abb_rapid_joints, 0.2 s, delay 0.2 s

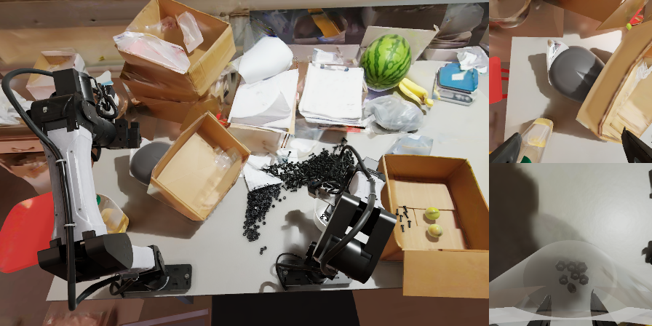R joints -33 74 37 -54 -7 -83, 162 -308 37, 7 11 -99, 78 -63 -1, 35. L joints 13 77 99 -84 6 11, 273 280 312, 48 2 -88, 3 -100 -1, 92. Camera -177 -34 865, 55 0 -83, -3 -100 -2
T_ROB_R: MoveAbsJ [-32.6,74.2,37.4,-53.6,-7.3,-83.1], vmax, fine, tool0;
T_ROB_R: g_MoveTo 34.8;
T_ROB_L: MoveAbsJ [13.2,76.7,98.8,-84.4,5.5,10.8], vmax, fine, tool0;
T_ROB_L: g_MoveTo 91.8;

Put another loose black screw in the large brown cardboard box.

T_ROB_R: MoveAbsJ [-38.3,67.9,52.2,-71.0,-9.9,-85.2], vmax, fine, tool0;
T_ROB_R: g_MoveTo 34.4;
